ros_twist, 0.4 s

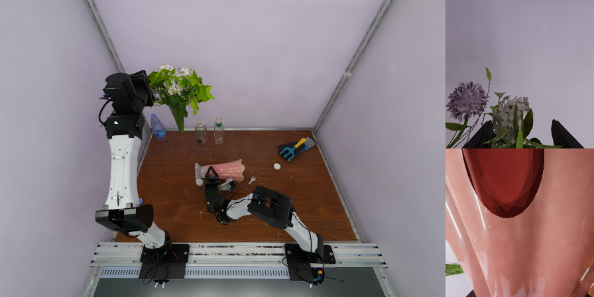R 334 123 130, 99 11 -1, -2 9 -100, 68. L 465 342 553, 100 5 -2, 1 0 100, 53. Camera -128 61 891, 63 0 -78, 0 -100 0

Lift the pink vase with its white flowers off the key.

right_twist: {linear: {x: 0.046, y: 0.006, z: -0.014}, angular: {x: -0.68, y: -0.18, z: 0.05}}
right_gripper: {position: 0.027}
left_twist: {linear: {x: 0.000, y: 0.000, z: 0.000}, angular: {x: 0.00, y: 0.00, z: 0.00}}
left_gripper: {position: 0.014}
